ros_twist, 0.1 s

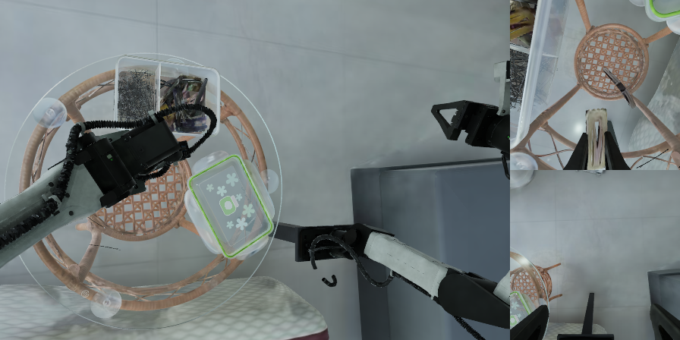R 274 -445 413, 47 0 -88, 0 -100 0, 94. L 174 101 162, 7 -26 -96, -96 -27 0, 16. Camera 142 202 898, 3 -44 -90, 1 -90 44

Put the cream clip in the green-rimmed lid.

right_twist: {linear: {x: 0.000, y: 0.000, z: 0.000}, angular: {x: 0.00, y: 0.00, z: 0.00}}
right_gripper: {position: 0.094}
left_twist: {linear: {x: -0.075, y: -0.262, z: -0.014}, angular: {x: -0.01, y: -0.05, z: 0.08}}
left_gripper: {position: 0.000}
